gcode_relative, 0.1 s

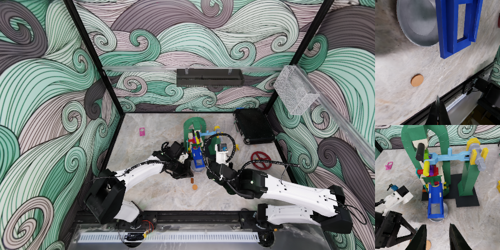R 202 -60 246, 81 23 -54, 17 -97 -16, 29. L 193 36 101, -5 -63 -77, 3 -78 63, 4. Camera -126 57 887, 64 0 -76, 0 -100 0

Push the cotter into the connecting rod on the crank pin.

T1 G91 G1 X-5.7 Y12.2 Z-2.6 A0.7 B-1.2 C-0.5 S30.0
T2 G91 G1 X1.7 Y1.2 Z1.9 A-1.1 B1.1 C1.7 S0.0
